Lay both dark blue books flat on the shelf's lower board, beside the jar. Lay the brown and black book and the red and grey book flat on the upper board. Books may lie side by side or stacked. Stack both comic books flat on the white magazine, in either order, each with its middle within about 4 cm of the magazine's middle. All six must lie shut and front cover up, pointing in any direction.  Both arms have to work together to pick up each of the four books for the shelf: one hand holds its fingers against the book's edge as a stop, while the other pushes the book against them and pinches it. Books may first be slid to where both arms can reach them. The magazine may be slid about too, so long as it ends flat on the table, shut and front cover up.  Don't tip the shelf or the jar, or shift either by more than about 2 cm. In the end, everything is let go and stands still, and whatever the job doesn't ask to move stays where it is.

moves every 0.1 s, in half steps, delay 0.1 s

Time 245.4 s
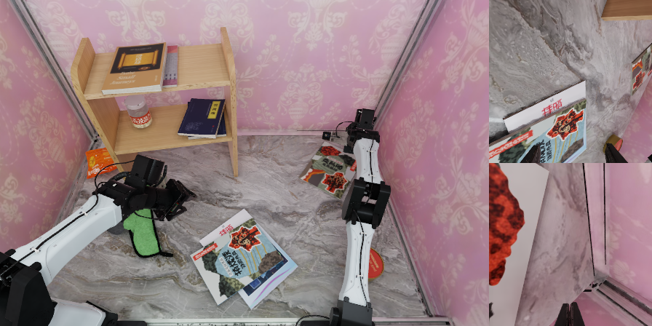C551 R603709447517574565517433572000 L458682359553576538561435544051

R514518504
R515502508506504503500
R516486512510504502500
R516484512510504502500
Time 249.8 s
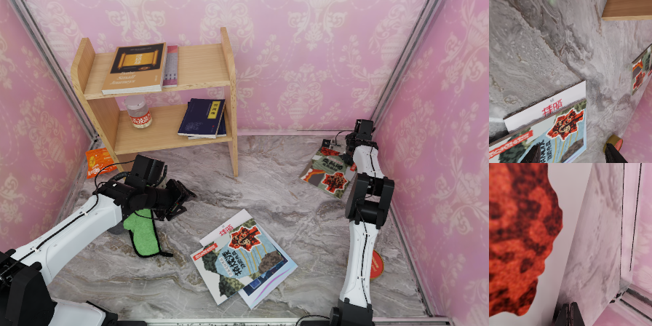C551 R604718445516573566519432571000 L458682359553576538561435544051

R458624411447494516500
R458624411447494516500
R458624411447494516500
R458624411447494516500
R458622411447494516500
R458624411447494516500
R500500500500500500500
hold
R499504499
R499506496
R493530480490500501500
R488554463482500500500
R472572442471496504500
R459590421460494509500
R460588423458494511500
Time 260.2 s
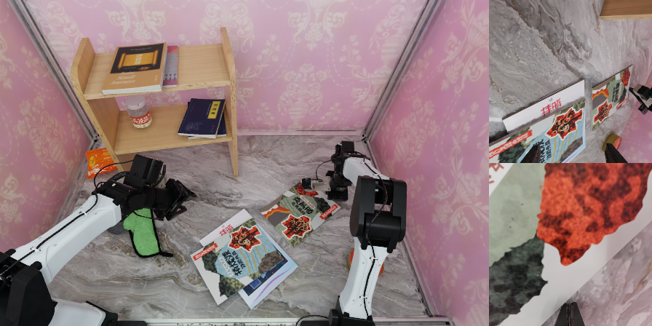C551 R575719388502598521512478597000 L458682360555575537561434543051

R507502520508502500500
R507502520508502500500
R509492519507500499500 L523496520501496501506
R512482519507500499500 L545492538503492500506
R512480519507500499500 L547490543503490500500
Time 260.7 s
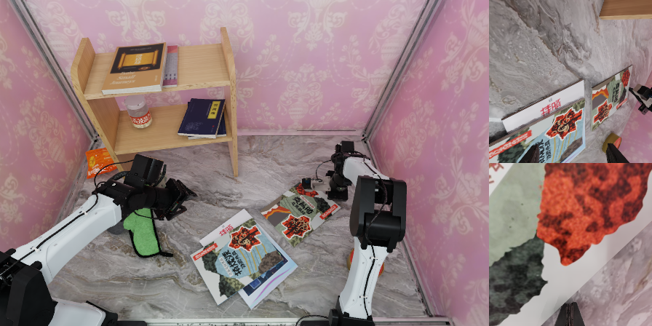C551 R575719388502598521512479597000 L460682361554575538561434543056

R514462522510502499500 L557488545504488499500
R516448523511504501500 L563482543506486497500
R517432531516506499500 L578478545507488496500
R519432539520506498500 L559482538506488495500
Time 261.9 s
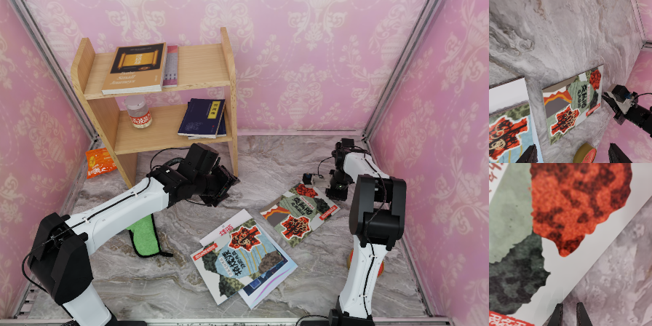C551 R574717386501599513530487595009 L491677369556571543557430543056

R517464558526534496500 L566506510502490496500
R514464557526536496500 L566510508502488496500
R513466559524540497500 L582516504500488494500
R511464557526532496500 L565514503499490496500
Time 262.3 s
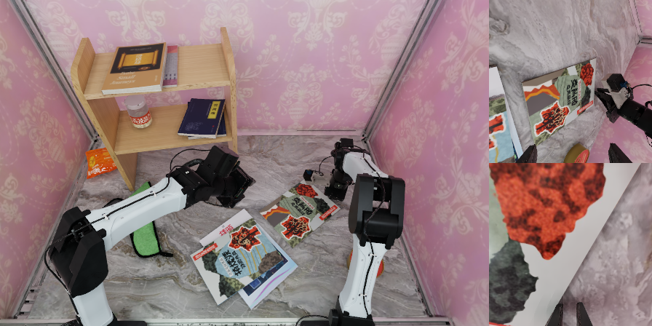C551 R575718386503599512544488589009 L502677369556570543555429543056

R513460556526532496509 L564520499497490497500
R513456556526536496509 L562524498499490499500
R511454557527538497505 L573534494499490499500
R511456557527530497500 L556534493497490500500
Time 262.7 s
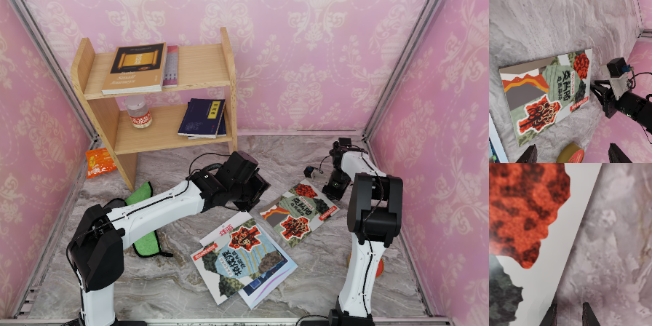C551 R575718387505599511558488580017 L515680366557570543554429545056

R513454556529532496505 L553544490496492501500
R513454559529534496505 L550548493497490503500
R511452560529540496500 L557558489496492504500
R510454559529530496500 L541550492497492503500
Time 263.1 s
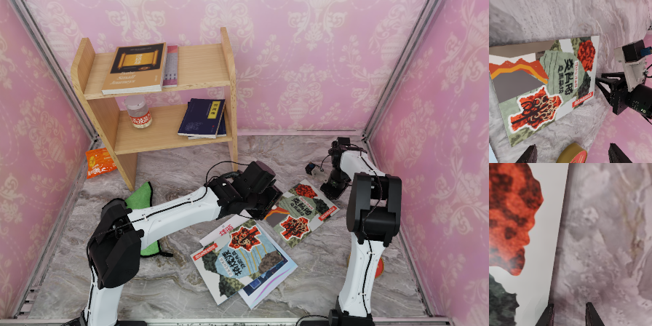C551 R574718387506599511568488573022 L522686363555572542555431547056

R513454559529532496500 L530562492495494507500
R514452557530536497500 L517570495495494510500
R514452560530540497500 L517584498494494514500
R514450563531542496509 L498594491489494518500
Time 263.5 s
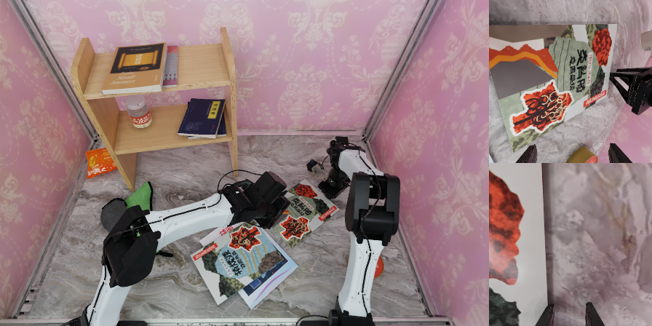C551 R574718388507599510577488563022 L526695360553576539558435549056

R515450564531544496509 L481594482488496522500
R514450563531542496505 L466588477486496523500
R510452561533548497505 L472564487491496517500
R511452563533554497505 L485546498494496511500
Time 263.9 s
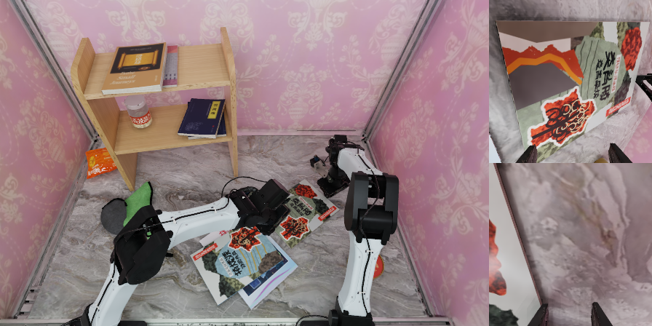C551 R574717389509599510587487547031 L526704358548580536562441551056

R509450564534558499507 L491532502497496508500
R509450564534560499505 L493530501497496506500
R509448564535562500507 L493528501497496506500
R509446564537562499505 L493528501497496506500
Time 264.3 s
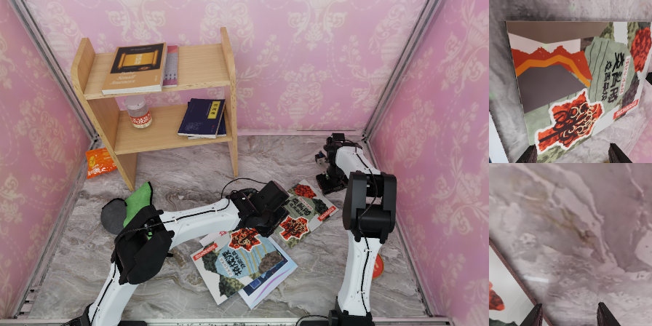C551 R573716391511599510597487521041 L525705358547581535563442552056

R511446566537562499507 L493528501497496506500
R512442567538564498505 L494528500497496506500
R516442569541564498507 L494524500497496506500
R516440569541564498505 L494518500
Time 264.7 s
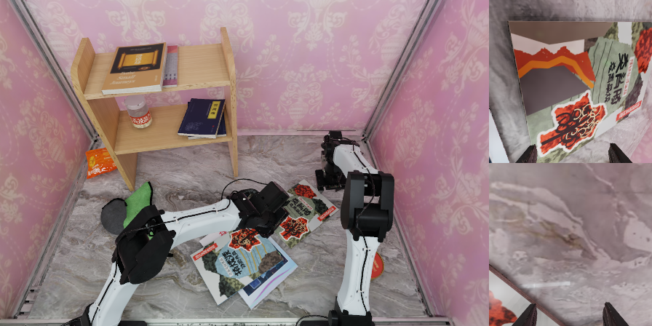C551 R572715392513599510599488497049 L525707358546582534563443552056

R516440569541564498507 L496508501
R516436572544564498505 L496502501
R515438570544564498507 L496500501
R515438567543564499505
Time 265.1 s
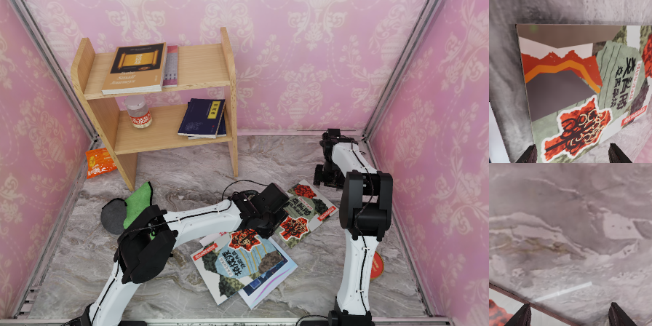C551 R572714394515598511593490466059 L524709358544583535563444554056

R516438569543562499508
R516438569543562499505
R515442564541562498507
R515446562540564499505
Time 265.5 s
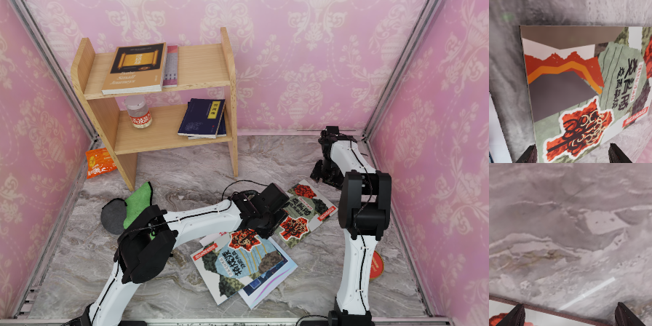C551 R572712396516598512583493444067 L524709358544583534563444554056

R514456555534560496507
R515466549530556497505
R516472542524538494500
R518472541523524493500
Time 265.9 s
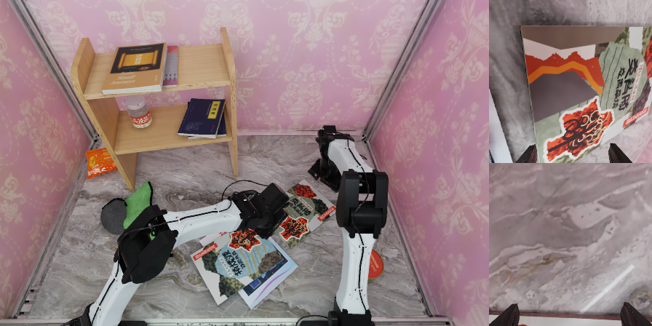C551 R571714395518598508565495424075 L524709358544583534563444554056

R519470542525514491500
R520468544525508491500
R519470542523504490500
R519476539522504491500
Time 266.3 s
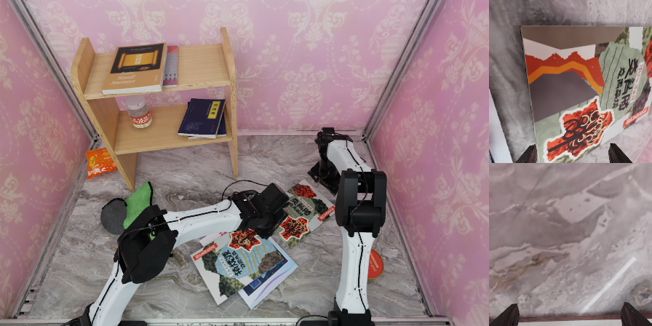C551 R571715394517598506562494422075 L524709358544583534563444554056

R521478538522502491500
R521476541523502490500
R519470545525502491500
R521466551526504490500
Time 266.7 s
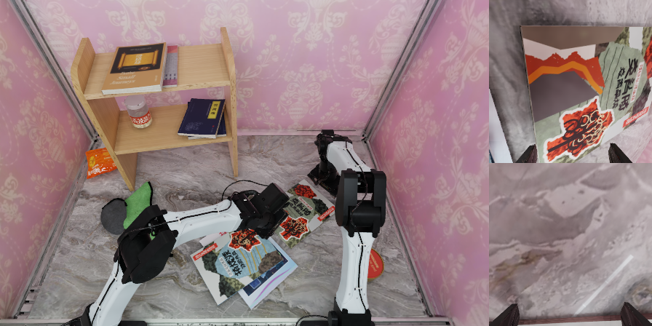C551 R571716393517598504562492422075 L524709358544583534563444554056

R520464552527504491500
R520464552527502491500
R519464551527502491500
R515466546523502493500
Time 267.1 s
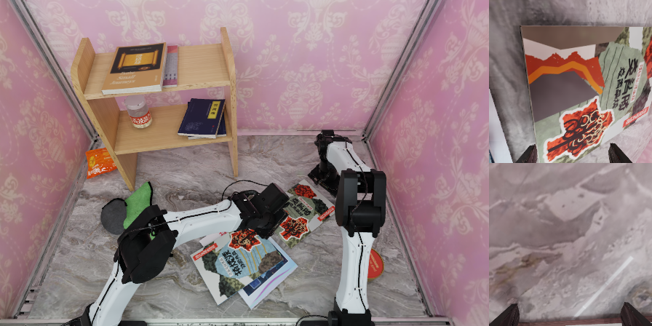C551 R572716393519598505562492422075 L524709358544583534563444554056

R509468537520502495500
R506470527516500497500
R502476517510500499500
R500480508507500499500
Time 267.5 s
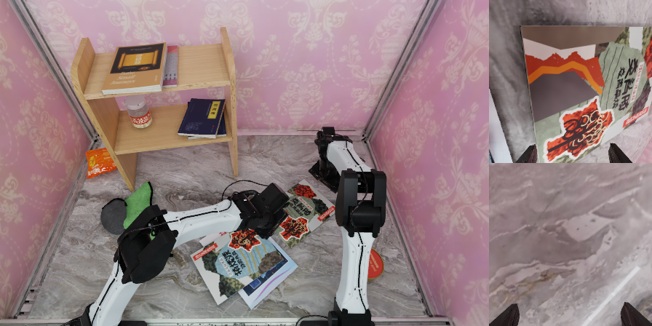C551 R573715398522597512562496421075 L524709358544583534563444554056

R498484504
R500490500
hold
R499504496
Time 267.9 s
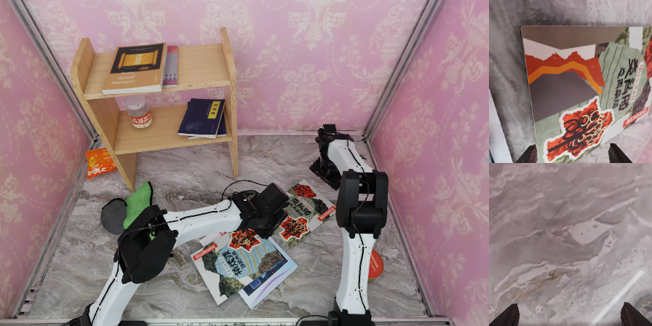C551 R573712399522596515562499421075 L524709358544583534563444554056

R499506496
R499506496
R499506496
R499506496
R499506496
R500506497
R499506496
R500506497
R488498489505502506500 L503484497502504496500
R475488482514502509500 L506468495503508492500
R474494480512502508500 L506498495503508494500
R478494496512502508500 L504530496500508497500
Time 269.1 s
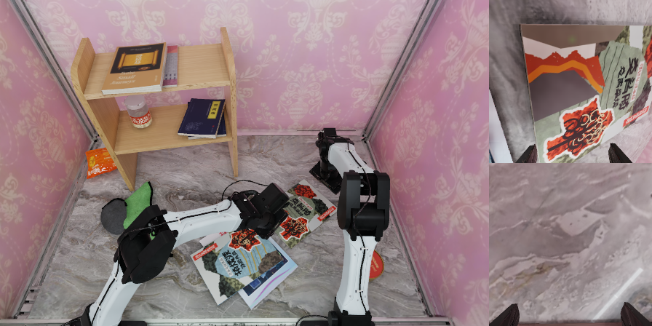C551 R572713394521597515561499421075 L524709357545583534563444553056

R478500512510500505500 L503544497500506500500
R481520506504500504500 L504542499
R482532500 L506542497
R483530499 L502544496498504504500
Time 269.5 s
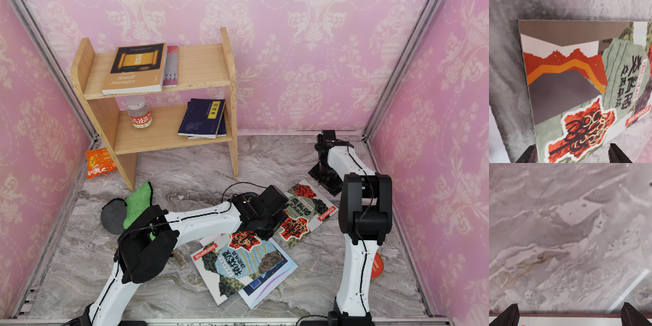C551 R571713394521596518561502420075 L525711357546582534563443553056

R482522500 L499544496498504504500
R478530496497498506500 L499542496498504504500
R474544489491498508500 L499542496
R470550470484498509500 L497544494498504504500
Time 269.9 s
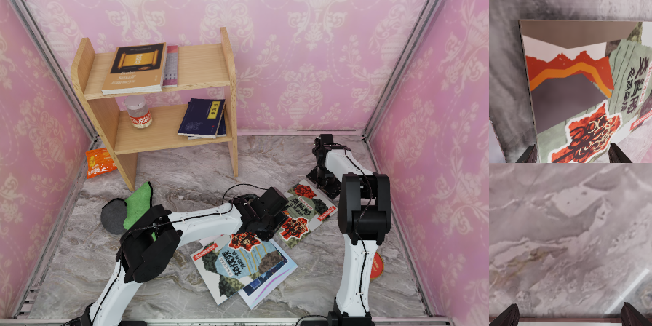C551 R569716393520596517561501421075 L525713357546582534563443553056

R468556456477498510500 L496548496498504504500
R468552456477498510500 L496542496498504504500
R467548457477496510500 L496536496
R464548451477496510500 L497534497
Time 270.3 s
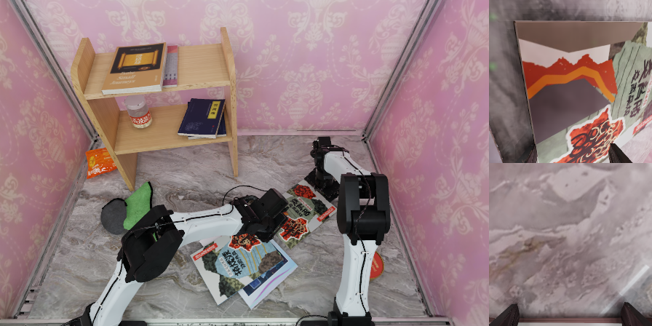C551 R568718392519597516561501421075 L525715358546582534563443553056

R460550447475496511500 L501534499500504503500
R456552443473496511500 L504532502501504499500
R449552435470494514500 L508530506503504497500
R444554429467494517500 L515526511506504495500
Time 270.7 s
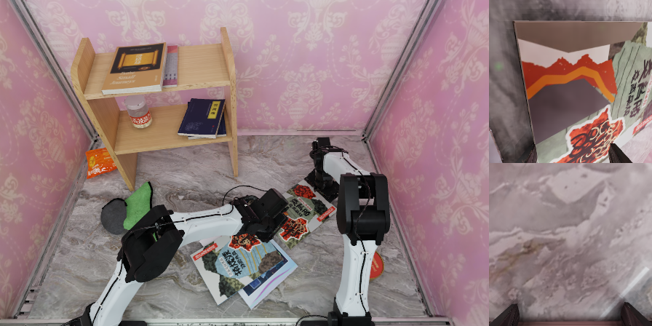C551 R569718392521596517560501420075 L525715358546582534563443553056

R439556423464494519500 L522522515509502492500
R438558419462494521500 L527494521512502486500
R435560416461494522500 L535466527515502481500
R434560414461492522500 L541446530518502478500
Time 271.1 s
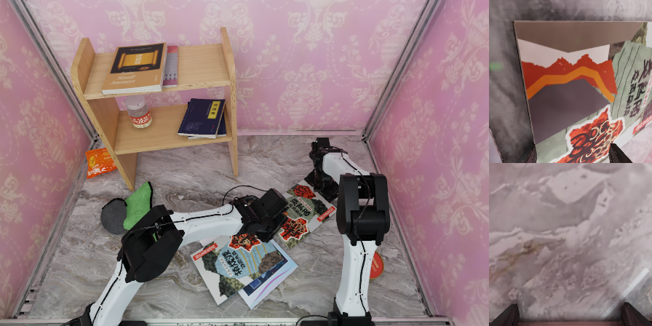C551 R569718392522596518560501420075 L525715358546582534563443553057

R434562414459492523500 L527468521508502490500
R434562412458492522500 L514488512498502504500
R434560412458492522500 L512476513491502514500
R435560413458494522500 L509466513482502522500
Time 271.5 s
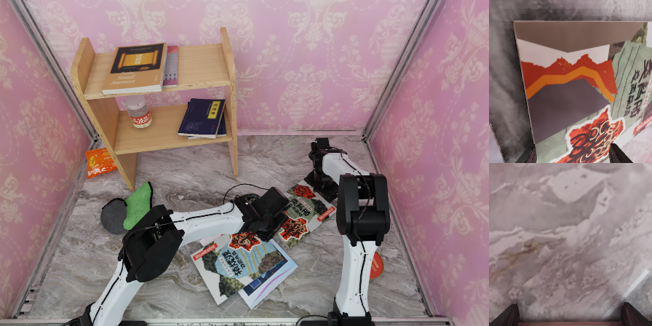C551 R568718392522596518560501420075 L525714358543584532565446554057

R435560413459494523500 L516442518486502515500
R435560413459494523500 L522424521493502507500
R424548413462494524500 L519434518
R414538411466494525500 L518452514500500494500
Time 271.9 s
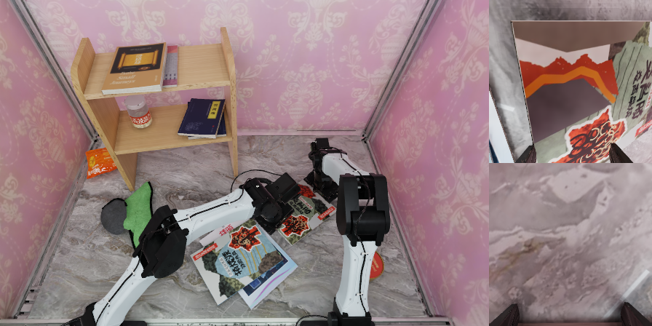C551 R568718392523596518560501420075 L526706358533591525570459558057

R399534403470496524500 L503462500506500486500
R388534399472496523500 L495456488511500479500
R384538395472496523500 L495452486517500471500
R392544395471496521500 L508424490523500463500
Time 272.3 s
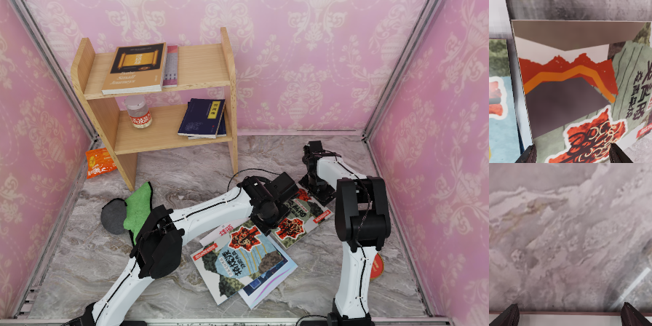C551 R560717386522596519562502422075 L521706355530593522572463559057

R428546417474500516500 L503448492529500458500
R457546434474502513500 L492494488530498459500
R488548460478504509500 L477530478518500478500
R507548475480504507500 L477530478509500492500
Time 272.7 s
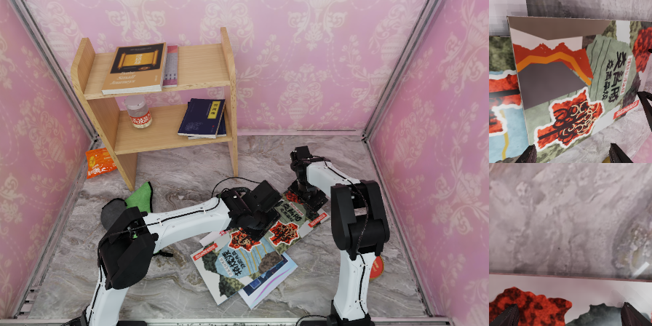C551 R553716381520596519564502423075 L516704351542586530566449555057

R508548476481504506500 L495498491507500493500
R512552484480504505500 L481478482512498486500
R522558491481504503500 L465470470517498480500
R523554496484504501500 L446474455512498486486
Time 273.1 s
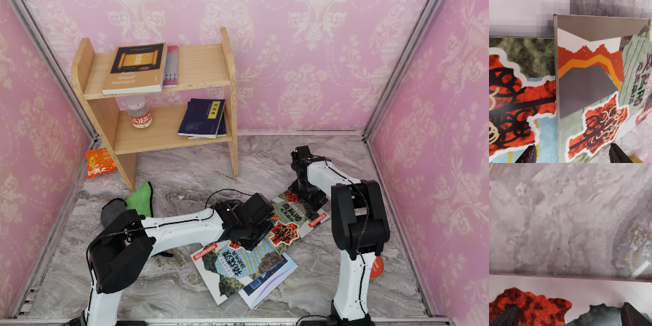C551 R553716381519597517563501423075 L510709345543585531565447554057

R523552496487504501500 L447470456509500492486
R519548497490504498500 L450470459504500496492
R516548497489502499500 L463480471
R512548492489502499500 L454490464497504508483
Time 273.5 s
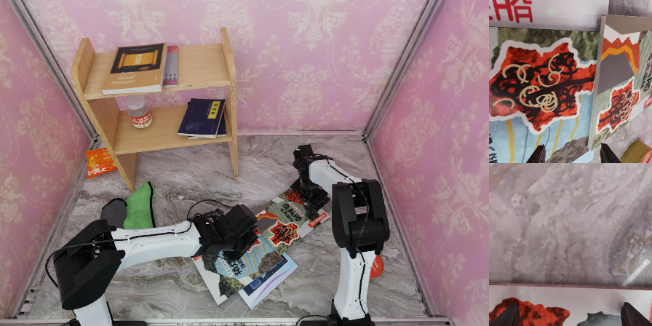C551 R555716382519597517562502422075 L502706339545583533564444553044

R509550489486502499500 L446498455491508517483
R505550488486502499500 L427504440485512525491
R506550486486502499500 L419506431483514526485
R508550488486500499500 L412508426482516525486
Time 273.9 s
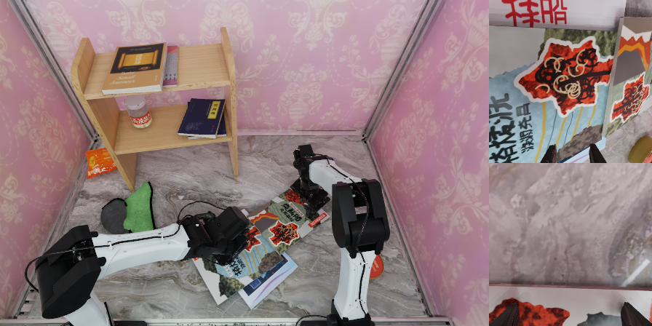C551 R555716382519597517562501422075 L495704334541586529568449553024

R508550488486500499500 L413512428483516523492
R508550488486500499500 L412516429485514519493
R508550488486502499500 L411518432488512516493
R508550488486502499500 L421518439489510515500
